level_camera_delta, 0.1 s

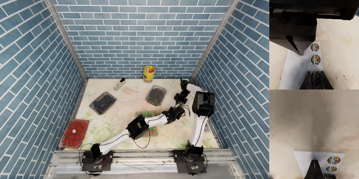R 390 859 537, -18 98 -8, 78 9 -62, 0. L 377 860 476, 52 53 66, 78 1 -62, 16. Camera 874, 1 77 63, 100 -1 0

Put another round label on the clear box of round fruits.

R497509502502499500500 L500475499501500500496
